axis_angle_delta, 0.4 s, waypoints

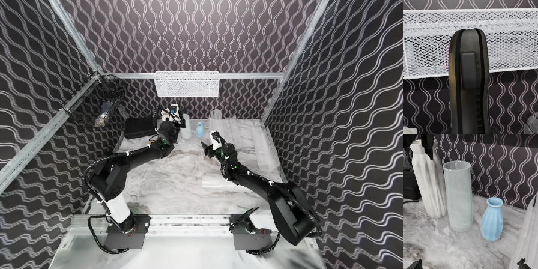R 378 -99 204, 86 49 -17, 49 -87 0, 75. L 512 70 304, 99 -12 13, -12 -99 -2, 29. Camera -55 -60 800, 63 0 -78, 0 -100 0

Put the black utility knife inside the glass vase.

right position: -0.2 0.1 0.6; rotation: 0.75 -0.56 0.36 1.2; gripper: 7.6
left position: 6.4 -1.8 1.9; rotation: -0.35 -0.85 0.41 4.1; gripper: 0.0
